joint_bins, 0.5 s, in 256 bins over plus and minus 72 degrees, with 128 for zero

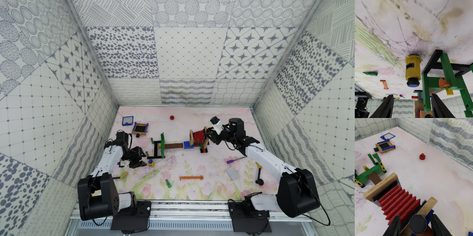R joints 15 81 53 -7 -29 -19, 368 -113 194, 55 66 -51, 77 -64 -1, 39. L joints 10 76 48 -58 28 -95, 230 261 98, 12 -48 -87, 97 24 0, 51. Camera -95 65 906, 62 1 -78, 1 -100 0

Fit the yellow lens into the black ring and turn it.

128 128 128 128 128 128 100 128 128 128 128 128 128 147
